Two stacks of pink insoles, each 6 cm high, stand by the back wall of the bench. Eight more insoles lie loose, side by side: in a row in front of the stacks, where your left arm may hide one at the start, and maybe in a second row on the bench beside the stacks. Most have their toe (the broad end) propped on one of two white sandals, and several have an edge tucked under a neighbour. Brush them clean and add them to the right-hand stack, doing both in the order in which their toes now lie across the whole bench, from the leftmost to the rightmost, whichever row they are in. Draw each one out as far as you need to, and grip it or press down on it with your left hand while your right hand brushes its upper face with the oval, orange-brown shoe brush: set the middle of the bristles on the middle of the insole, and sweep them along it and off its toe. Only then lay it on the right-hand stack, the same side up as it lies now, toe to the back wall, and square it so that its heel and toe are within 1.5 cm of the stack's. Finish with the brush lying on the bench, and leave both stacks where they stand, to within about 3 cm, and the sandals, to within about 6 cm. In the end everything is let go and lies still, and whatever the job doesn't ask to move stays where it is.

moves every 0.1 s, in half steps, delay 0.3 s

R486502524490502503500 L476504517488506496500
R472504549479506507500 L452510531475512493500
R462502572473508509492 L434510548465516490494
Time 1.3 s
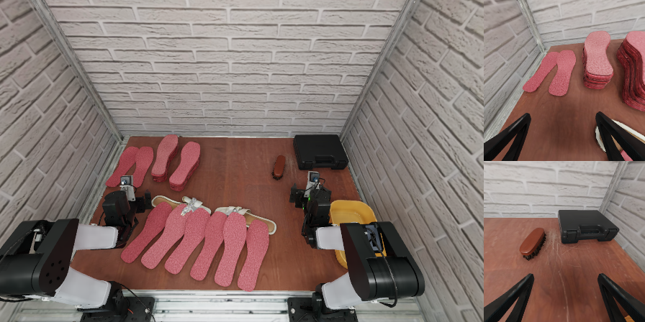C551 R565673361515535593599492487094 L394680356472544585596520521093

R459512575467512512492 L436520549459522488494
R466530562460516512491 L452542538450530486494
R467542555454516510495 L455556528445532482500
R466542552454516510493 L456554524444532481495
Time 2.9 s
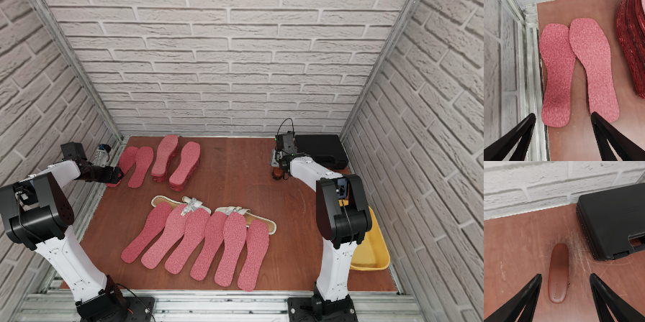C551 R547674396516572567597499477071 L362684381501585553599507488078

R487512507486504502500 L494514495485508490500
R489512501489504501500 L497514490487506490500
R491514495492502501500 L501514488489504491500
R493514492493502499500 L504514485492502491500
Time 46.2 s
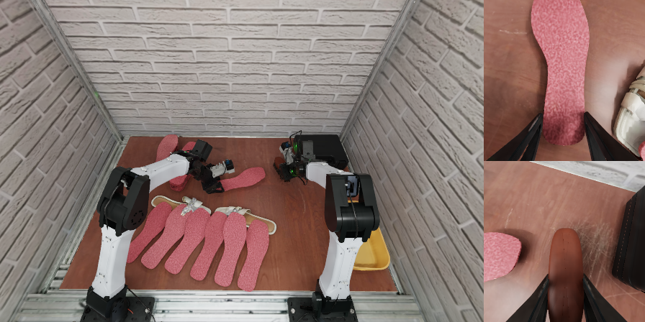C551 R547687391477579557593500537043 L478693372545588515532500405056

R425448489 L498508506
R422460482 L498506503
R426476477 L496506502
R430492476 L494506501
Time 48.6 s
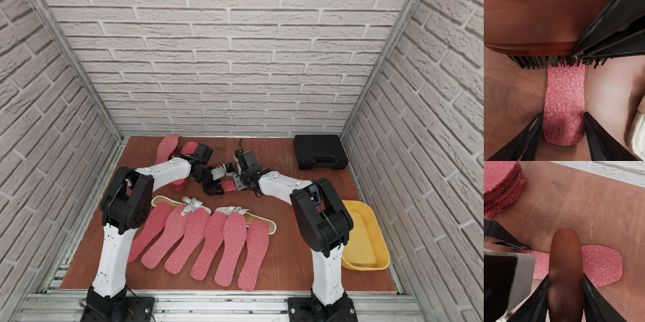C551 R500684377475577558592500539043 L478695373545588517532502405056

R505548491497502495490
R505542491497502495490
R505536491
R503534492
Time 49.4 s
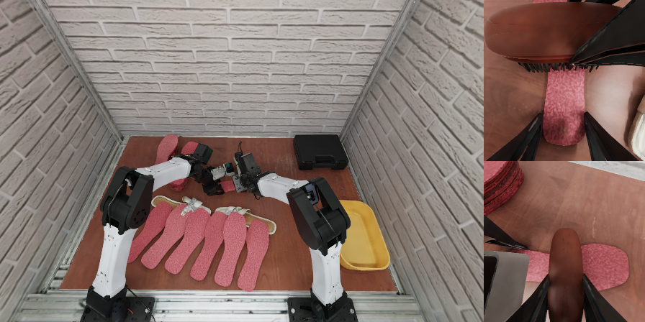C551 R499687377476577558592500538043 L478695373545588517532502405056

R502512494
R502510494
R502510494
R502510494
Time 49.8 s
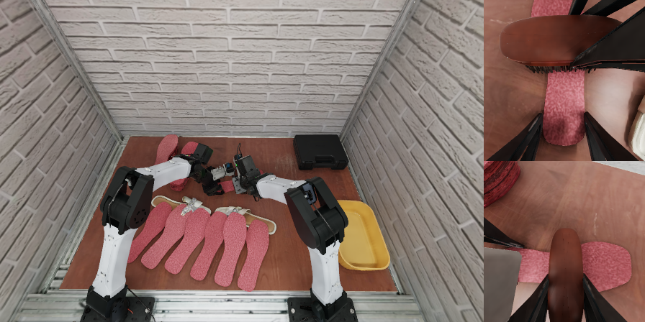C551 R499689376477578559593499538043 L478695373545588517532502405056

R502510494
R502510494
R502510494
R502510494
R502508494
R502510494
R502508494
R504508495
R504508495
R504508495
R513508500501500493490
R522508505504500485490 L500500500
R539508512503500487490
R555508520503500487490
R565508524501500488490
R581508530501502488490
R589510532501502488490
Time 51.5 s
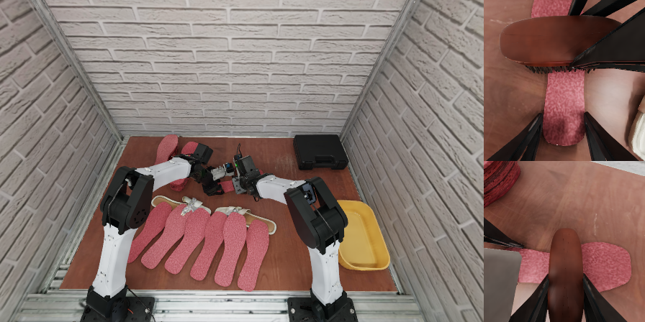C551 R499689377477577559592498538043 L478695373545588517532502405056

R589510529500502487490
R584510526499500489490
R583508524499500489490
R583510524497500488490
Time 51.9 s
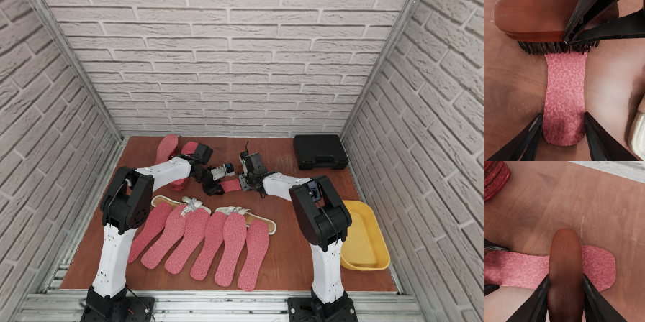C551 R507689381477577560592498538043 L478695373545588517532502405056

R584510526497500488490
R583508527497500488490
R583508527497500488490
R586508527497500488490
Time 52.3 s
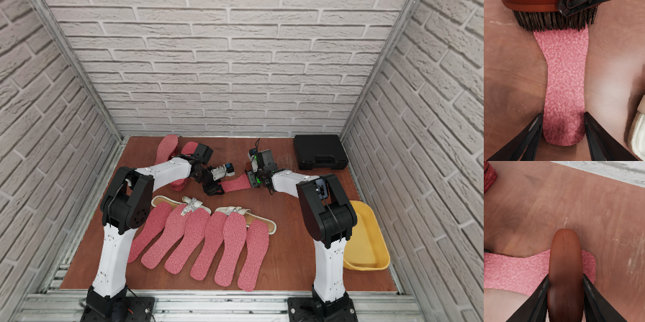C551 R516689385476576560592499538043 L478695373545588517532502405056

R584504526497500488490
R586498527497500488490
R586492527497500488490
R590488512495500491490
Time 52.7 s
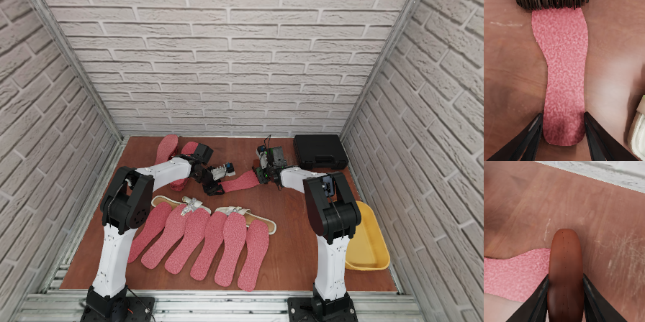C551 R525689390476576560592499538043 L478695373545587517532502405056

R591484498495500493490
R590478489496500499490 L493474499500492500490
R585470486498498503490 L490444500502484497490
R560470486 L484418500504476495490
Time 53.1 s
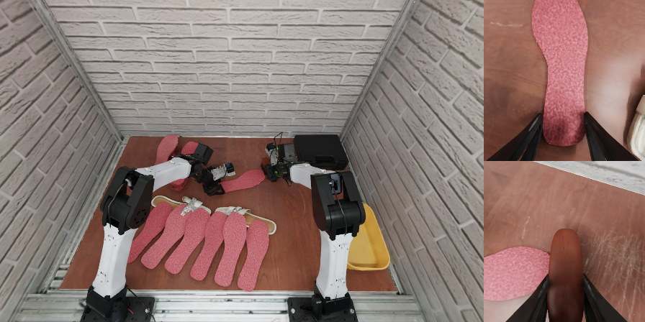C551 R536690392477578558593499538043 L479695373546587517532502405056

R538470487 L483392505507472495490
R517470491 L479376514512470494490
R509470492 L474376517512468494490
R509470492 L458396515514460498490
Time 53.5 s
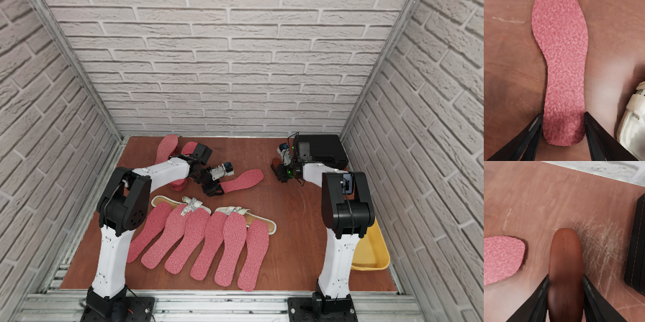C551 R545690392476579557593502537043 L478692371545587517538498407056

R509470492 L445416515513452503490
R509470495 L431438517515446507490
R509472502 L425446527519442508490
R505474509507500498490 L416452533524442509490
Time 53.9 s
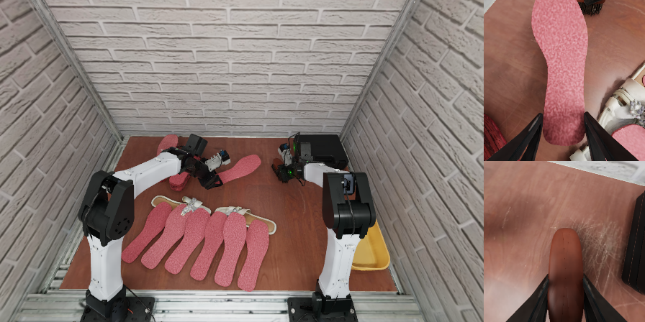C551 R546690390476580556593502538043 L474676371544586527553500415056

R502476517508500499490 L409452538529440508490
R501476518511500499490 L404454541528442507490
R500476520511500499490 L400452543525444504490
R500478520510502500490 L399454545522448505490
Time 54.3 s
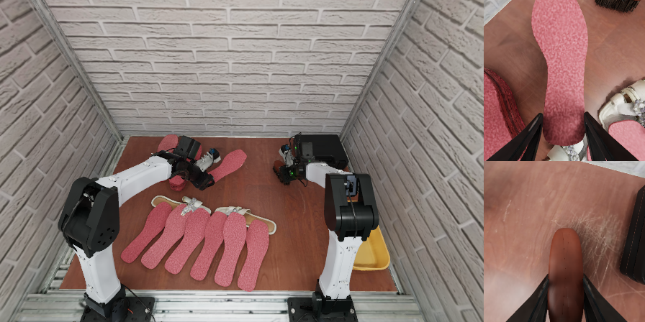C551 R547690388476581553592502538043 L463675370530587538572505431056

R498480519510502500490 L397456541520452503490
R499482517509500502490 L399462535518454504490
R497486513507500501490 L407464531516458502490
R497488510 L428464530516466502490
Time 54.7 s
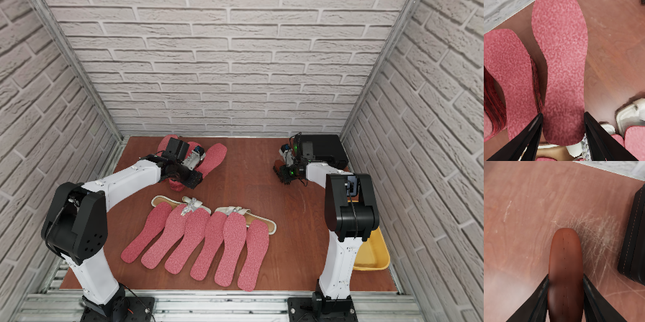C551 R547689389477581554593501538043 L451674372519587546585509448056

R498492509 L445476525515474504490
R498494506 L459484523512482504490
R498496503 L463490522512486504490
L464492523511486506490
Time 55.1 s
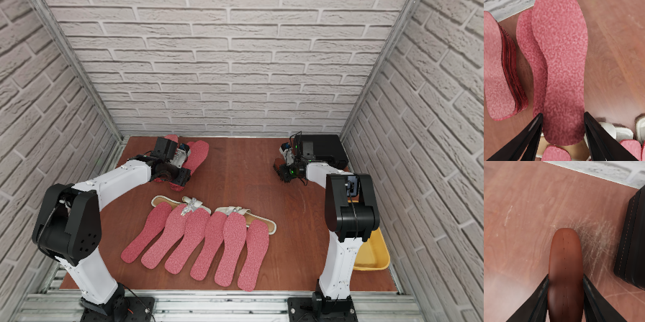C551 R547687390477579556593500538043 L439675374509587548593510465056

L468494521511488506490
L475498521509490505490
L480502520508492506490
L482508519506492505490
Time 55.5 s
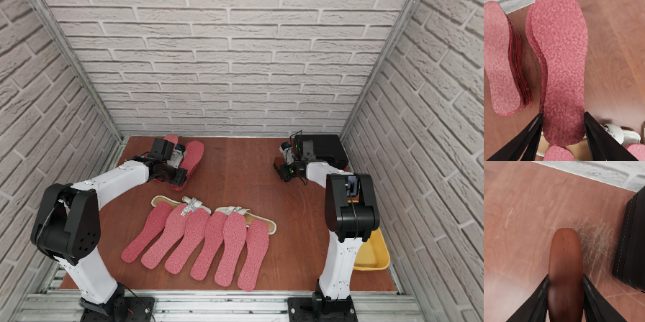C551 R547687391477579557593500538043 L436676374507587548594510469056

L482512519505494507490
L484514518505494507490
L484506518505494507490
L484500518508494506490
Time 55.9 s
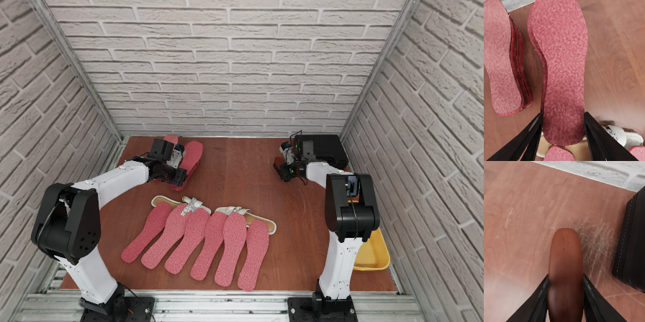C551 R547687391477579557593500538043 L435677374507587548595510469056

L482494519508494506490
L482494519508494506490
L482494519508494506490
L482494519508494506490
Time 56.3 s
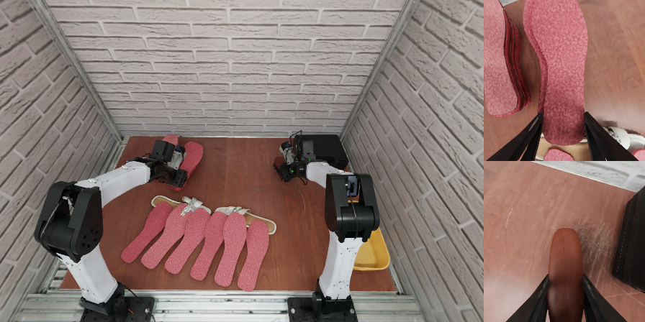C551 R547687391477579557593500538043 L435679374506588547595510469056

L486494517508494503490
L492494514506496502490
L495494509
L499496504
L500498503
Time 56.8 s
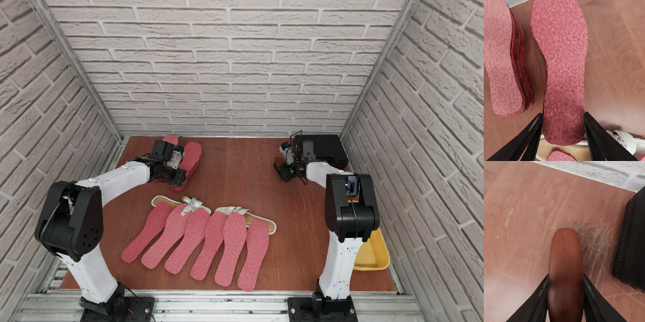C551 R547687391477579557593500538043 L433679375503587549595512472056

hold
hold
hold
L500502500
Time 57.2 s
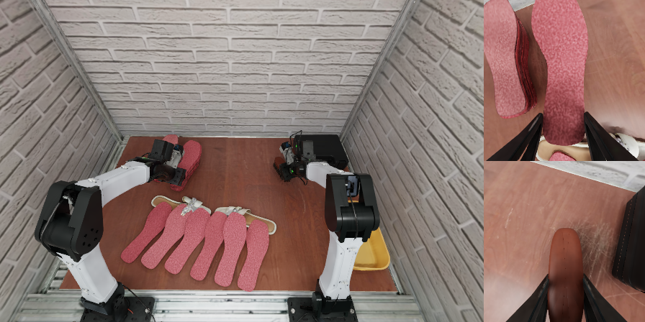C551 R547687391477579557593500538043 L433678376503587550595513472056

L499506502
L499506502500500500519
L500506500500502500519
L501504498500502500514
L501504496
L501506493
L501506493
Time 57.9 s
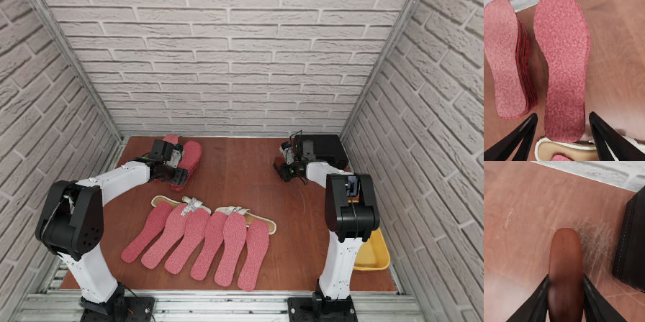C551 R547687391477579557593500538043 L433679377503586551595513473074

L497478488
L496450482
L487446459497504500500
L479440443500508497500
L471450427504512495500
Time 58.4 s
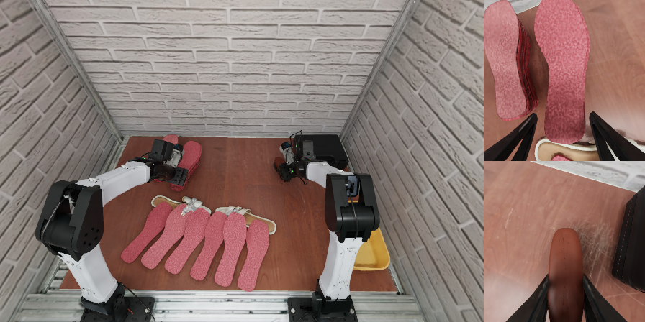C551 R547687391477579557593500538043 L432679376502587550595513473074

L467474413499514494500
L472492409498518493500
L477494416499520492500
L480490418502520491500
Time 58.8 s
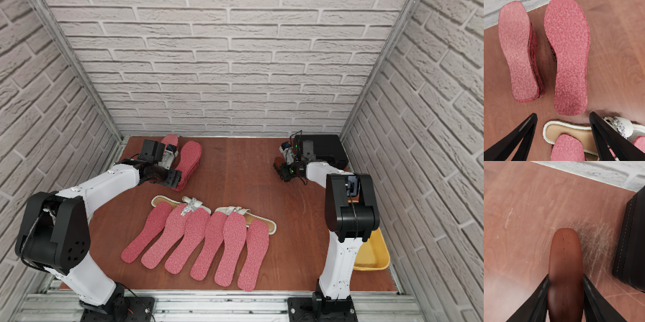C551 R547687391477579557593500538043 L428673369503586550595513472074

L482486422505522491500
L484486424505522491500
L484488424505522491500
L483490421503522492500
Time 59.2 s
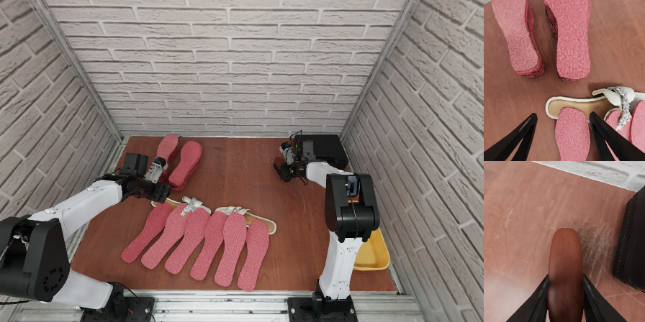C551 R547687391477579557593500538043 L420674353508588547594509466074

L483494415501522493500
L485498412499524492500
L485500409497524490500
L489508407496526489500
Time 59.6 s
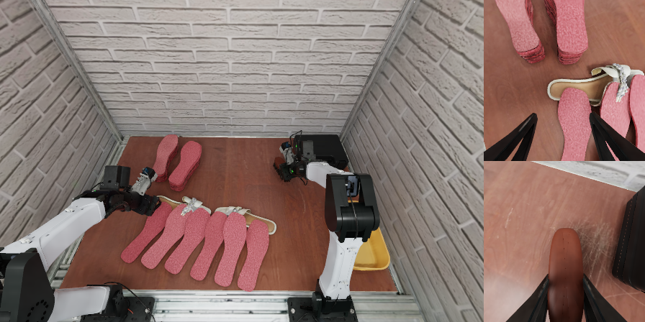C551 R547687391477579557593500538043 L415674343513586549592508462074

L492512407496526489500
L496520408496526489500
L498526409497526490500
L502532417499524492500
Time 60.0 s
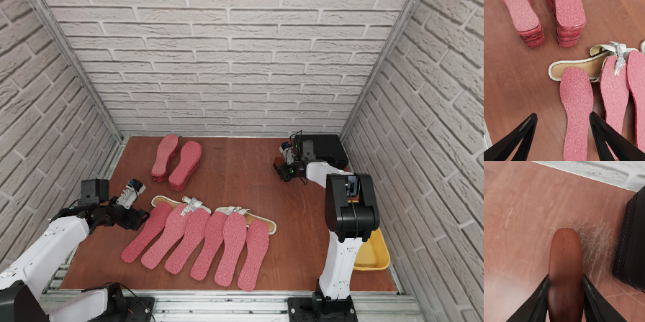C551 R547687391477579557593500538043 L408674332517586548590506458074

L507532429499520492500
L513528444502518491500
L518514464502516491500
L519510472503514492500
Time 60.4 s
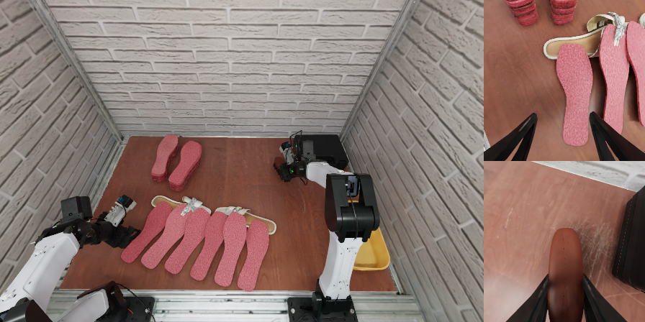C551 R547687391477579557593500538043 L402680318520587546588504453074

L519510476503512492500
L515512474502510491500
L515510478502508491500
L515508481503508492500
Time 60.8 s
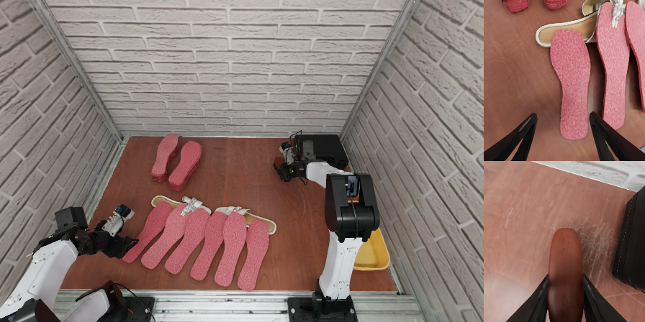C551 R547687391477579557593500538043 L402683314522587545587503451074

L518510481502508491500
L516508482503508492500
L517506485503508492500
L519502489503508492500
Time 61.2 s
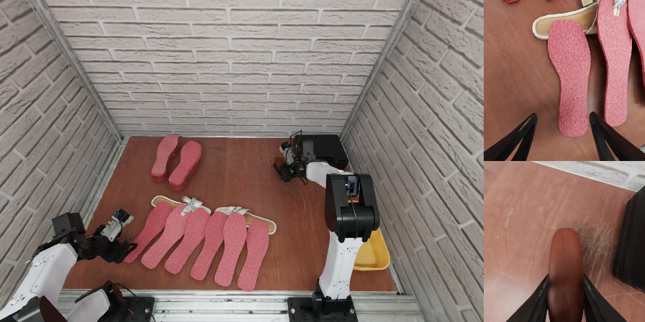C551 R547687391477579557593500538043 L401686311523587544587503450074

L518498494503508492500
L518494496503506492500
L518494496505506491500
L518494496505506491500
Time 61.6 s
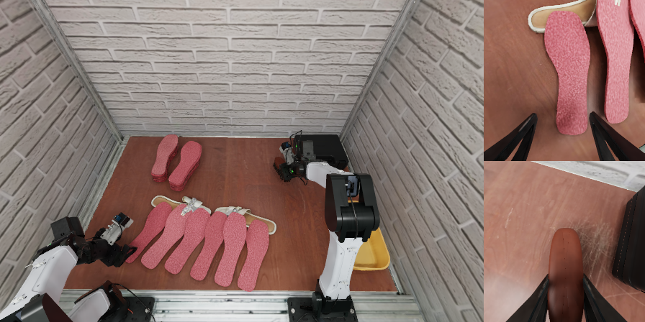C551 R547687391477579557593500538043 L400687309523587544586503449074

L520494498505506491500
L518496496502504491500
L514498496
L511500496
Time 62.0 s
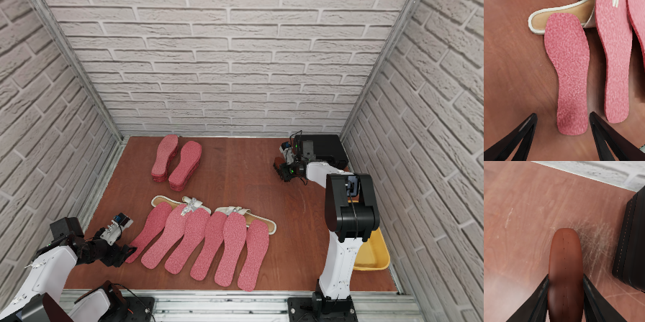C551 R547687391477579557593500538043 L401687310524586545586503449074

L507500495
L502500497
hold
hold
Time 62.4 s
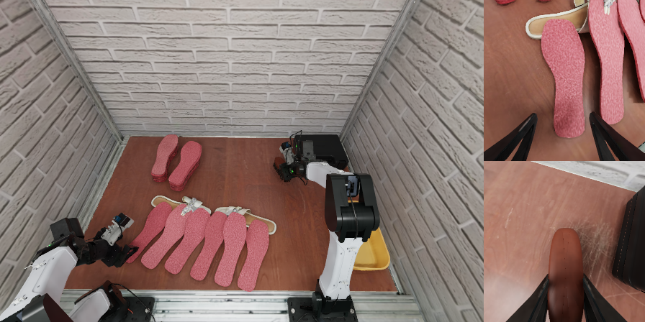C551 R547687391477579557593500538043 L402687310527585546585501447074

hold
hold
L496524482498496503500
L493548464495492503500
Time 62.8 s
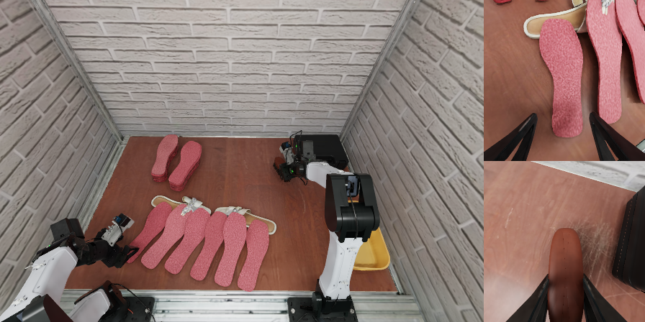C551 R547687391477579557593500538043 L403687309528585545585501447074

L493554467496494505500
L490542487498496506500
L487526507503500510500
L484524510504500508500
L484518508504498508500
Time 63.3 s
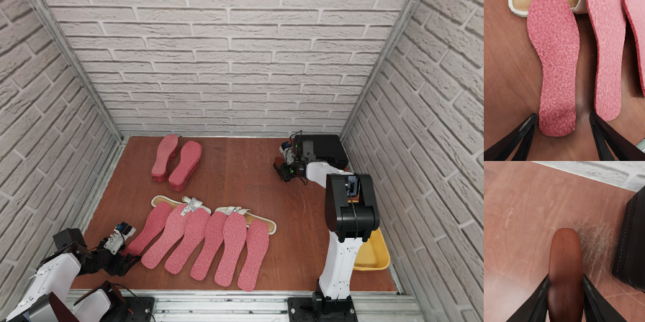C551 R547687391477579557593500538043 L404694303528586543587496450074

L486512504502498507500
L492508501499498507500
L491508498
L492508497
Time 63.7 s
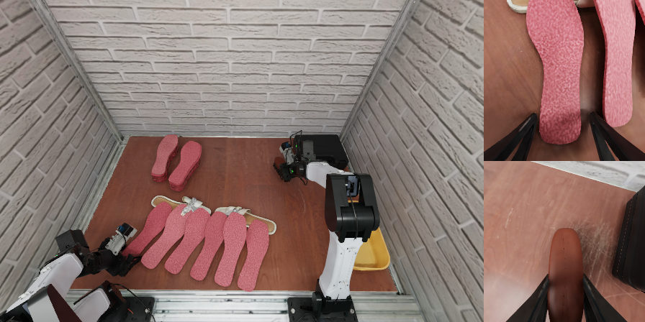C551 R547687391477579557593500538043 L403696305527585545586499450074

L491508498496498505500
L494508495496498505472
L495508496496498502472
L498506493496498499484
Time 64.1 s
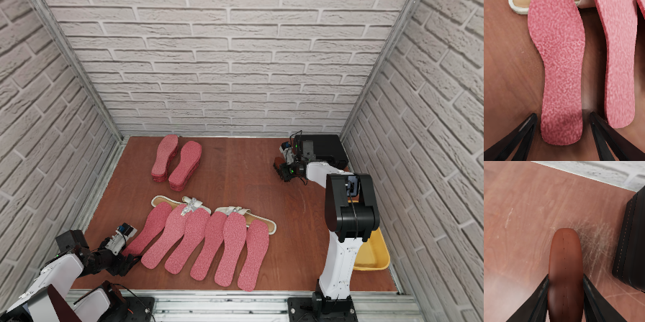C551 R547687391477579557593500538043 L403696305526585545586500450074

L499506494496500499490
L499504494497500500490
L499502494497500500490
L497496498497496500490
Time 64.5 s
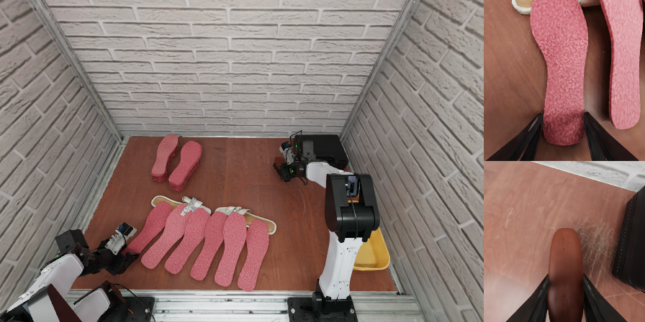C551 R547687391477579557593500538043 L402696306525585546586502450057

L494490498497492500490
L494472498497490500490
L493454499497488500490
L493430505499492502490
L495412509
L501404508
L506404502
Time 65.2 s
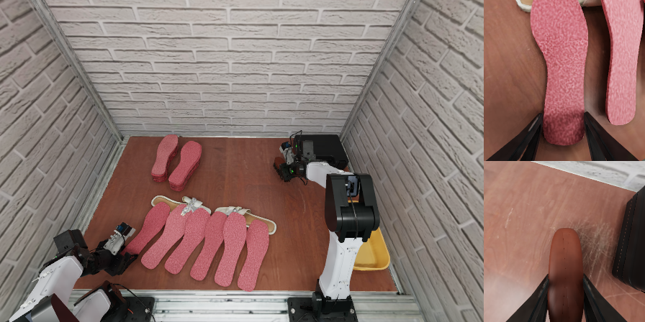C551 R547687391477579557593500538043 L401693305522586545588502453057

L511434499
L511462496
L512482494
L507484501
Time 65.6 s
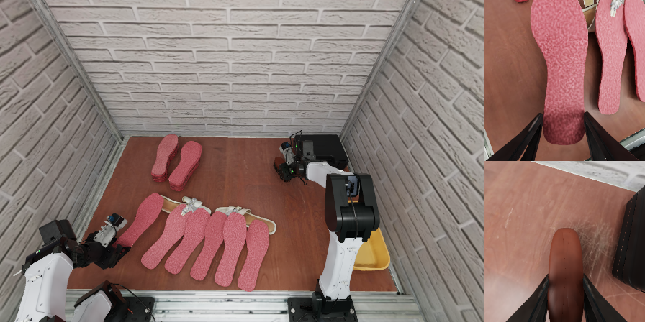C551 R547687391477579557593500538043 L399679307519586547589505455057

L503482505
L501482508
L500482510506500502490
L500484510506500502490
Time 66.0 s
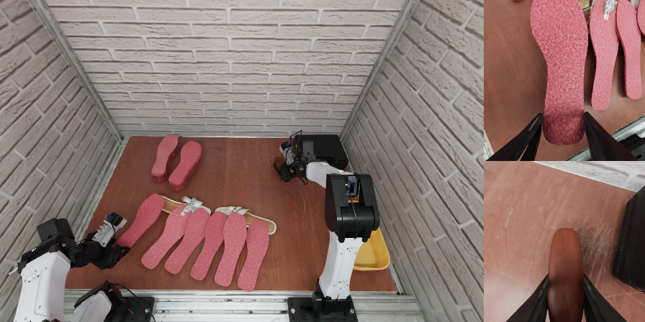C551 R547687391477579557593500538043 L401679305521587544589501455057

L501490506
L500496503
hold
hold
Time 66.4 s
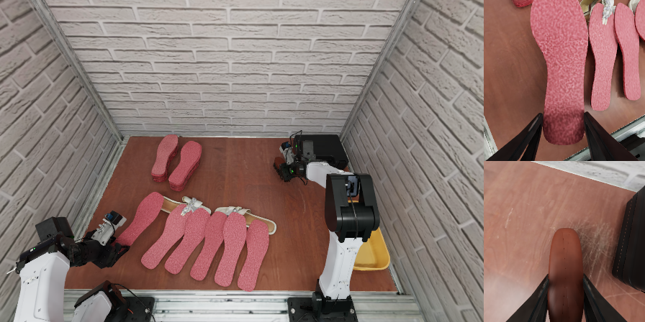C551 R547687391477579557593500538043 L401677306520587545589503455057

L522490517504510498490
L545482533507522498490
L561474548508528496490
L561472555510526497490
L556474562511524499490
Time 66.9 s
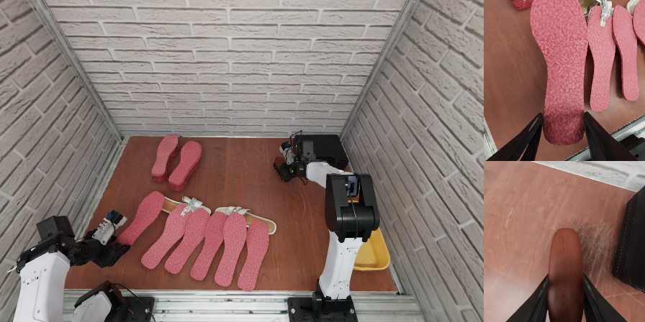C551 R547687391477579557593500538043 L404676307524586544587502450057

L555478563511524499490
L552484566510518500490
L551486571509512502490
L550490575508510503490
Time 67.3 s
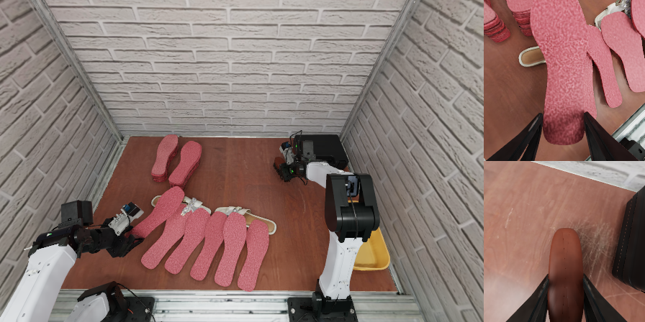C551 R547687391477579557593500538043 L416672314534584541575502434056

L549492580509508505490
L548498581509506505490
L549500580509506505490
L551498581509506505490
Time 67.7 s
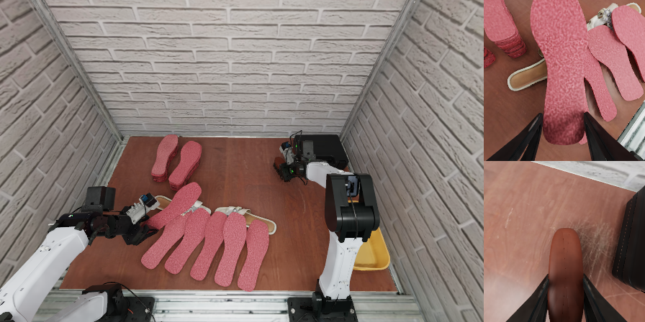C551 R547687391477579557593500538043 L427671323540584536567500426056

L553496582511508506490
L553496582511510506490
L554500580509510505490
L553502578508510503490
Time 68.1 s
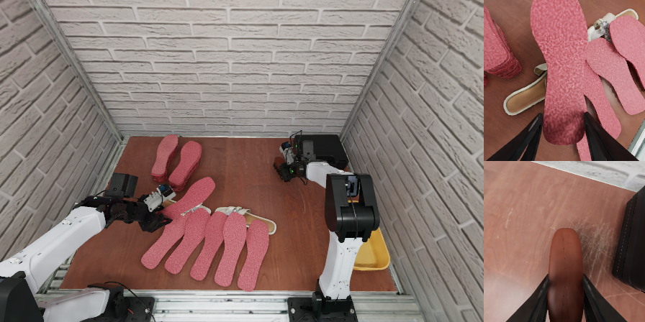C551 R547687391477579557593500538043 L437672332542585532561500421056

L556502575508512503490
L557502573508512503490
L559504574508512503490
L558506571508512503490
